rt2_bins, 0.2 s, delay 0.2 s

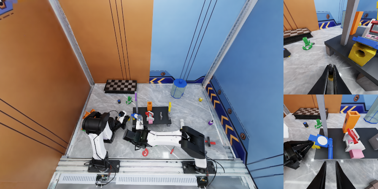R 245 75 104, 85 2 -53, 3 -100 0, 21. L 340 177 42, 74 -63 -25, -65 -76 0, 12. Camera -131 52 897, 64 1 -77, 1 -100 -1

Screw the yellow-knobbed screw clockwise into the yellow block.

0 128 128 128 128 128 128 198 123 134 127 129 153 133 255
